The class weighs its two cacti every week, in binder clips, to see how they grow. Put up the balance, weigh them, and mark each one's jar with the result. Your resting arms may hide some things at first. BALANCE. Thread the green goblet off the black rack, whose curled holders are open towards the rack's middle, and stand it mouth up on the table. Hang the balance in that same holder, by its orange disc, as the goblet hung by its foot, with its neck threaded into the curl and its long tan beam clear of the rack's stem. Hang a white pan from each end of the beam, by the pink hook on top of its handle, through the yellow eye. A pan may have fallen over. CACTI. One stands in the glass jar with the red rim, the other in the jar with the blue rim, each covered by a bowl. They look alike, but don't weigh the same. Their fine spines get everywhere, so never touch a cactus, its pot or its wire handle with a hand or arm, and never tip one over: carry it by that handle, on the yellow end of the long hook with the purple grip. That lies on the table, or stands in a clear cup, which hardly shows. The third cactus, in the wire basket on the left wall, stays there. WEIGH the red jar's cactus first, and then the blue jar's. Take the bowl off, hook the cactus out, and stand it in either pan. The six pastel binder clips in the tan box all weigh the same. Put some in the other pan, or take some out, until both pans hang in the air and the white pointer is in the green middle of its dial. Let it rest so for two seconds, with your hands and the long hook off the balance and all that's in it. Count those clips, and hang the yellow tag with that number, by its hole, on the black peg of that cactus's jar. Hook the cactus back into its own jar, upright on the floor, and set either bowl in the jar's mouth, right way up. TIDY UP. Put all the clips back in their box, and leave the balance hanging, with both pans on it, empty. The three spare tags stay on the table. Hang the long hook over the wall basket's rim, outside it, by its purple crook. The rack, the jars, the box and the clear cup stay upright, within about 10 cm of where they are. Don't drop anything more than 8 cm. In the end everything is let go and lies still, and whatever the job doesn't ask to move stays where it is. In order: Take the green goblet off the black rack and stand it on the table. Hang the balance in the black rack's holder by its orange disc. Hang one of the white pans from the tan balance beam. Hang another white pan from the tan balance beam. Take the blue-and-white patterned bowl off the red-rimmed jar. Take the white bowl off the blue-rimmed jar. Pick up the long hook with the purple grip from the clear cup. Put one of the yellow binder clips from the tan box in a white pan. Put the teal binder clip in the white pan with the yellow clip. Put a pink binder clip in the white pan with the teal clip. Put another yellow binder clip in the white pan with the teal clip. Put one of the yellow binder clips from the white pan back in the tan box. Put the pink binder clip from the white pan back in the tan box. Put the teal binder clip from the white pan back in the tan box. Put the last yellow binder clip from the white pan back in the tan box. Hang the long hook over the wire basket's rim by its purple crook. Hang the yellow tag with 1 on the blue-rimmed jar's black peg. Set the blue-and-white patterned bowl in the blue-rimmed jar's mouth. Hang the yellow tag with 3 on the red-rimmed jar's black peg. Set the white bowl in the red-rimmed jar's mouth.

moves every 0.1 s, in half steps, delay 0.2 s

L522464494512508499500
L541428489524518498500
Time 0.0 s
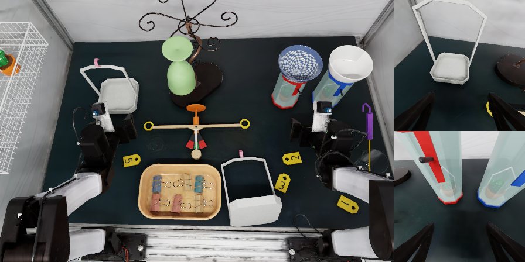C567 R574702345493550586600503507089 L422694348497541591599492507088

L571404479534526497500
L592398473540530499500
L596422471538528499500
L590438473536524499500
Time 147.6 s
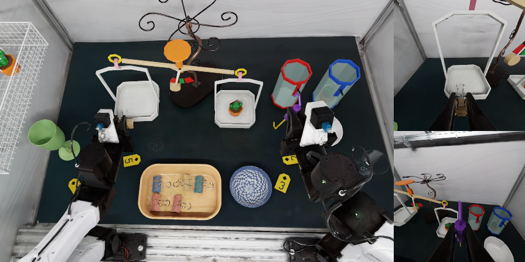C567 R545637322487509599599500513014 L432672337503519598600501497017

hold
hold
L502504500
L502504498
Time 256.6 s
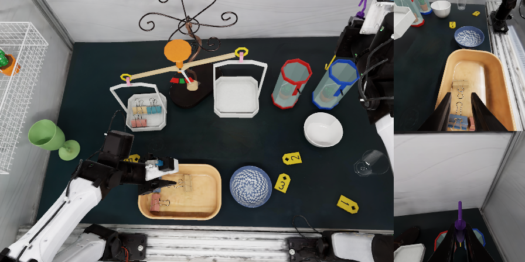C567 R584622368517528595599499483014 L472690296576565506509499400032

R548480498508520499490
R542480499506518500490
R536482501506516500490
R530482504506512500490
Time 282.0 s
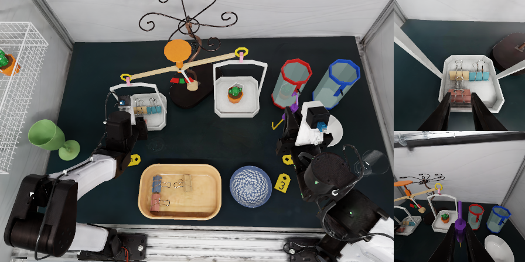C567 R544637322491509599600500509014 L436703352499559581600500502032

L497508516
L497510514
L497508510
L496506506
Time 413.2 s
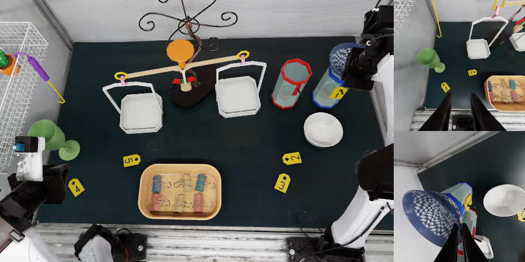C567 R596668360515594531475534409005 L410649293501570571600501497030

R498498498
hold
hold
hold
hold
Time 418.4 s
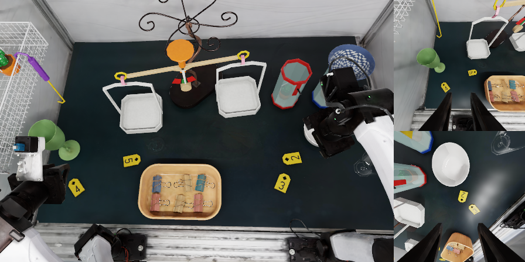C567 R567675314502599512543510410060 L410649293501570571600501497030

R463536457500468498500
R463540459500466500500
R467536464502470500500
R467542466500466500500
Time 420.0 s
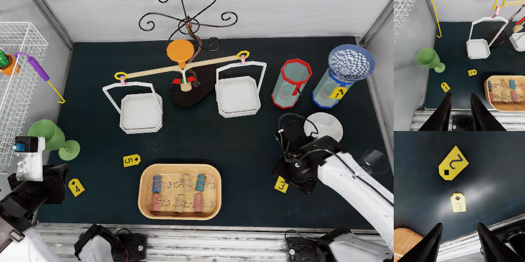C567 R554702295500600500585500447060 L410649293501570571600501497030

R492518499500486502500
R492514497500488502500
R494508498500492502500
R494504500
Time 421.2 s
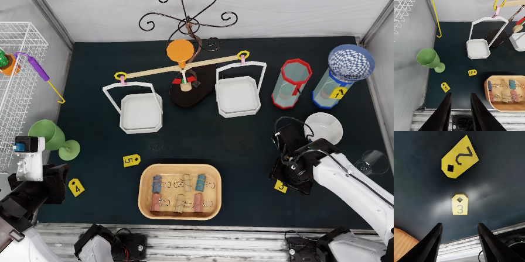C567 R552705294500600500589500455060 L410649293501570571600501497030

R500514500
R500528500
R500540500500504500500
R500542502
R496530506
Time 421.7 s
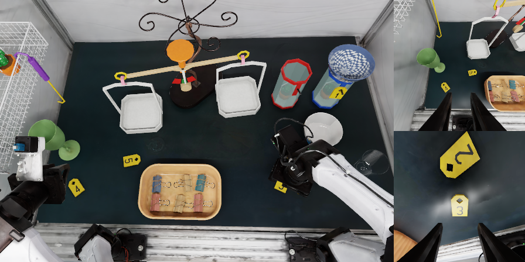C567 R553708294500600499589499455060 L410649293501570571600501497030

R497524508
R497520508504504502500
R496518506
R498518504
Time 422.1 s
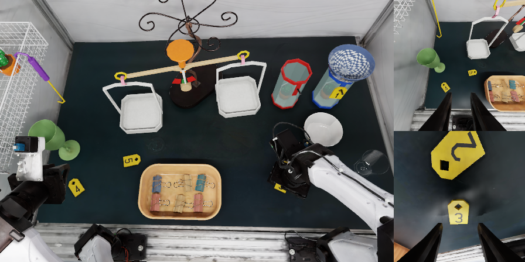C567 R553713294500600499589500455060 L410649293501570571600501497030

R498516504
R500518504
R500518502
R500512502
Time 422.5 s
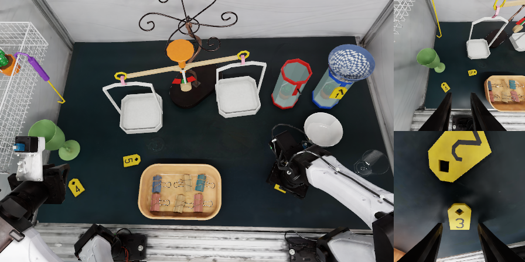C567 R552715294500600499589500455060 L410649293501570571600501497030

R500506502
R500502502
hold
R502502500500504500494
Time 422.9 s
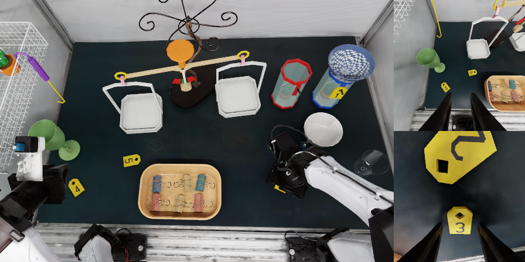C567 R552717294499600500589501455060 L410649293501570571600501497030

R502502500500504500494
R502502500500502500488
R500502500500502500488
R498502500500502500488
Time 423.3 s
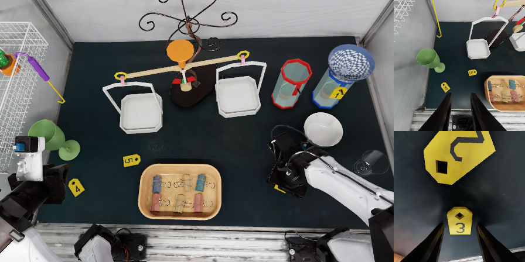C567 R553717294500600500589500454051 L410649293501570571600501497030

R498502502500500502488
R498502502500500502488
R498502502500500502488
R498502502500500500489
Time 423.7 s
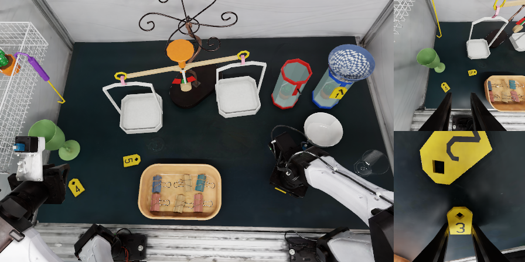C567 R553717294500600500588500453035 L410649293501570571600501497030

R498502502500500500494
R498502502500500500494
R498502500500500500494
R500502500498500500504
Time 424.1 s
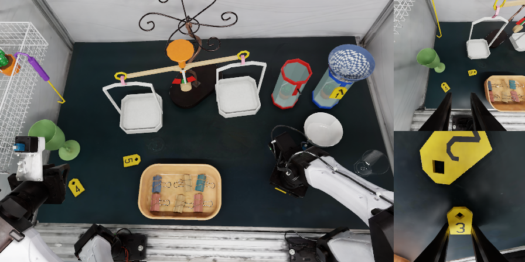C567 R553717294500600500588500453035 L410649293501570571600501497030

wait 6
R500478500
R500454502
R498430504506496500500
R501412508512494499500
R507408510524490496500
R513412509531484490500
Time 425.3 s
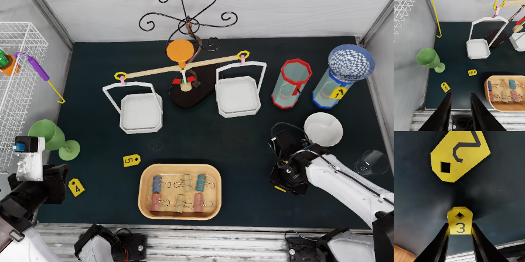C567 R551709296497600503588504453035 L410649293501570571600501497030

R524414520539482485500
R533410536545480483500
R545406563551482482500
R552404580555482482500
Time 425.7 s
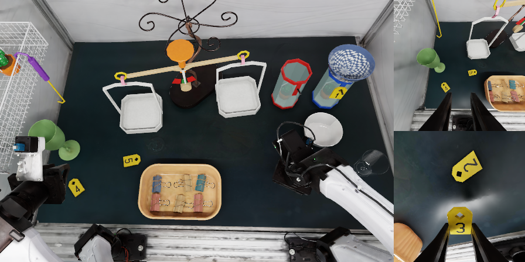C567 R552700297498598518591509460035 L410649293501570571600501497030

R555414588553484482500
R551420594553484482500
R538432583547484486500
R535434588551480486500
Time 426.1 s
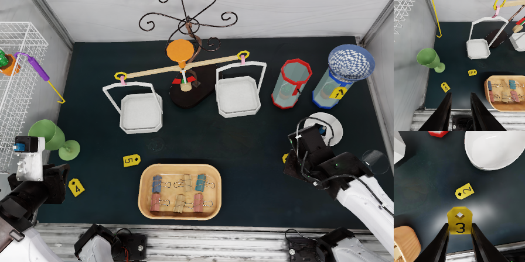C567 R560690308503591540594511469035 L410649293501570571600501497030

R533436592557478486500
R531446592561476485500
R525450590561474485500
R515450587563472485500
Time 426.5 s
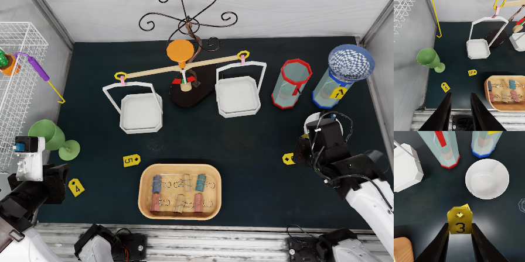C567 R566686318503582557597512477035 L410649293501570571600501497030

R507444588567470487500
R500442582569470487500
R498438578571470489500
R495434571567472489500
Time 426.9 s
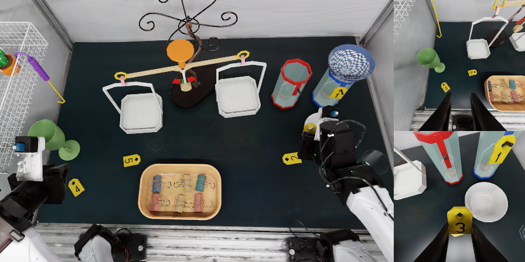C567 R569688326500569572599510491035 L410649293501570571600501497030

R493434563561476489500
R490436557557478490500
R492438551554480492500
R494444553550484492500
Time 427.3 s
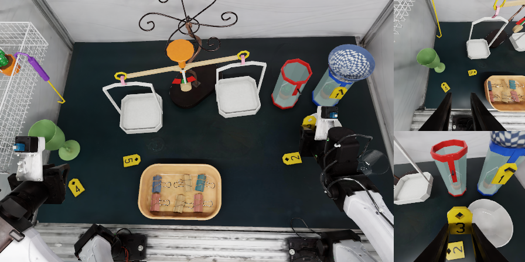C567 R569688333493551586600506505035 L410649293501570571600501497030

R494446555544486495500
R492446551538488495500
R495448544532492496500
R495448536528494496500
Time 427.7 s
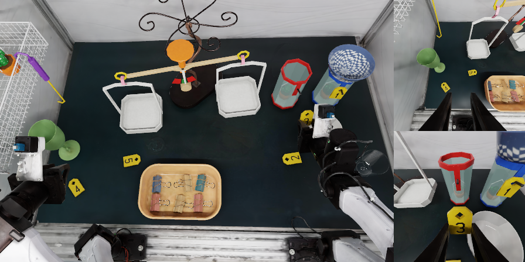C567 R568689339489543590599503511035 L410649293501570571600501497030

R497454534524498498500
R498454530522498498500
R498454532520500499500
R499454534520500499500
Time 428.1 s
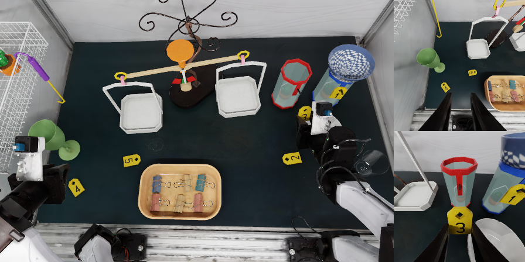C567 R568689341487539591599502513035 L410649293501570571600501497030

R499454536520500499500
R502450532520500499500
R502446528520500499500
R502444524520500499500
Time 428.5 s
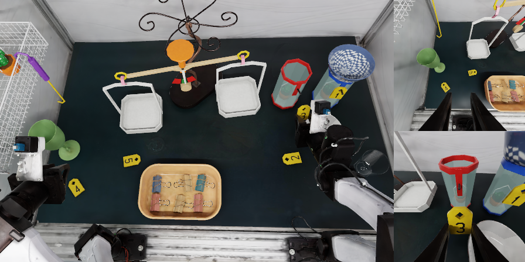C567 R568690343487539591599502513035 L410649293501570571600501497030

R500446522520500499500
R500448522518500499500
R500448522518500499500
R501454518516500499500
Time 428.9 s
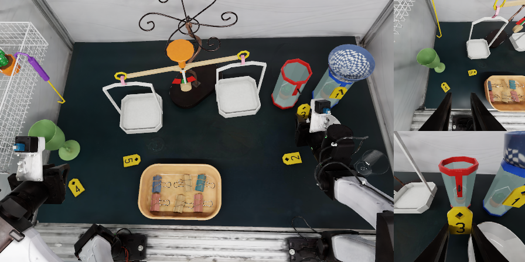C567 R568689344487538592599502513035 L410649293501570571600501497030

R501468510512500499500
R500484504506500500500
R500490500
R500494500
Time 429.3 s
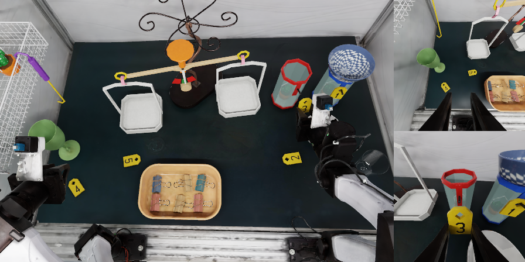C567 R568684346487532594599501513035 L410649293501570571600501497030

hold
hold
hold
hold
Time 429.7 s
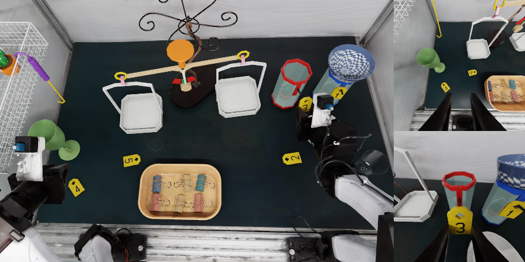C567 R568683346487531594599501514035 L410649293501570571600501497030

R498506504
R497510508
R497512512
R497516516
R497518516
R495516518
R495516518
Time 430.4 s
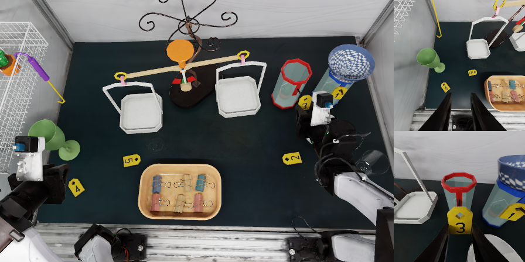C567 R567684348487531594599501514035 L410649293501570571600501497030

R495516518
R495514512
R494514506
R496512502
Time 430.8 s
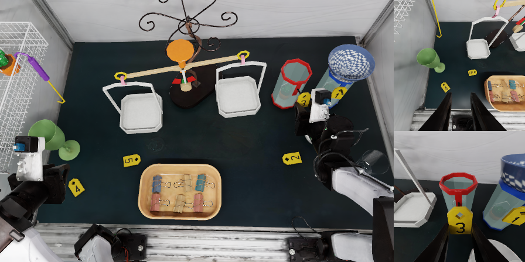C567 R567685351487531594599501514035 L410649293501570571600501497030

R496514500
R496514500
R496514500
R496514500
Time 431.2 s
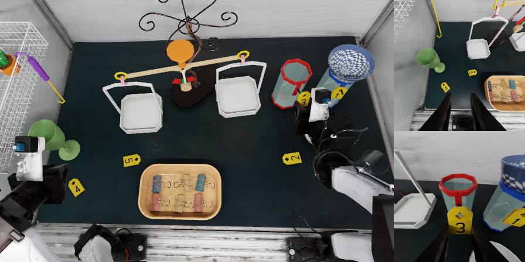C567 R567685351487530594599501514035 L410649293501570571600501497030

R498510500
R500504500
hold
hold
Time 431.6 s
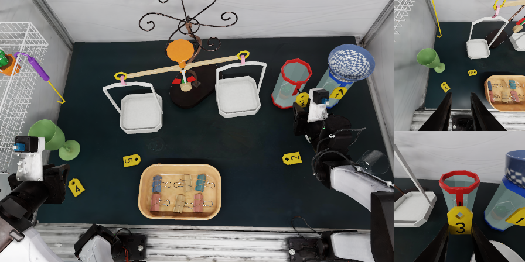C567 R567686351486532594599501514035 L410649293501570571600501497030

hold
R498502504
R495506508
R495508514
R495506518
R499502520
R497500520
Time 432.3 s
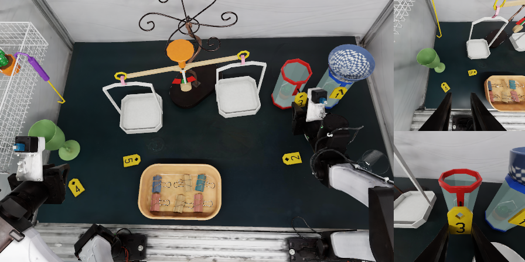C567 R566688353487532594599501514035 L410649293501570571600501497030

R499500512
R499502512
R499504512
R499502512
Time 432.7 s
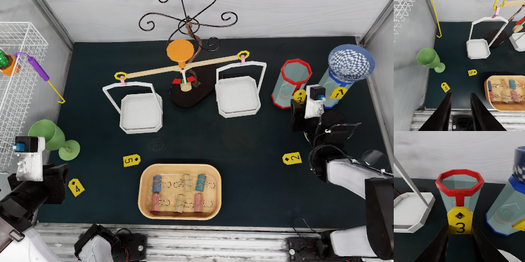C567 R566688355487532594599500514035 L410649293501570571600501497030

R499504512
R497502514
R497502512
R499502508
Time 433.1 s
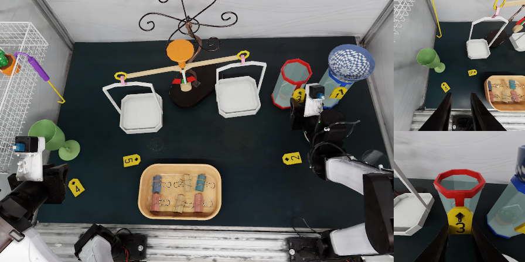C567 R566689357487532594599500514035 L410649293501570571600501497030

hold
hold
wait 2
R500500500500500500514
R500500500500500500514
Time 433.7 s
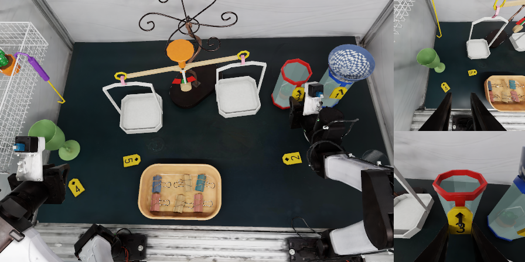C567 R565689358487532594599500514035 L410649293501570571600501497030

R500500500500500500510
hold
hold
hold
